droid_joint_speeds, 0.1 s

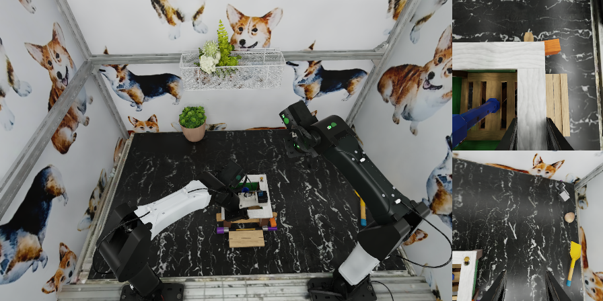R joints 29 96 113 -78 27 17, 365 -189 313, 59 -20 -78, 1 -97 25, 42. L joints -45 93 71 -43 21 40, 221 -7 136, 0 -51 -86, -100 0 0, 30. Camera -130 61 891, 64 -1 -76, -3 -100 -1

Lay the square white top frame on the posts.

[0.00, 0.00, 0.00, 0.00, 0.00, 0.00, 0.56, 0.00, -0.01, -0.02, -0.08, 0.03, 0.06, 0.52]
